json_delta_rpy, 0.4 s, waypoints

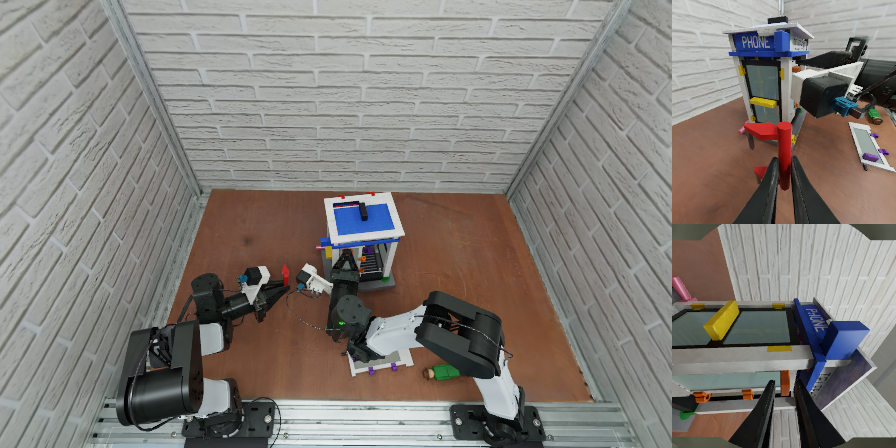R 330 38 198, 99 -12 6, -6 1 100, 20. L 276 200 139, 51 -85 -13, -86 -51 0, 11. Camera -121 68 897, 62 0 -78, 1 -100 1

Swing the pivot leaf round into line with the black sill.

{"right": {"position": {"x": 2.3, "y": -1.7, "z": -1.0}, "rotation": {"roll": -0.1, "pitch": 0.0, "yaw": 4.1}, "grip": 0.21}, "left": {"position": {"x": -0.1, "y": -0.1, "z": 0.7}, "rotation": {"roll": 0.1, "pitch": 0.4, "yaw": -0.4}, "grip": 0.00}}
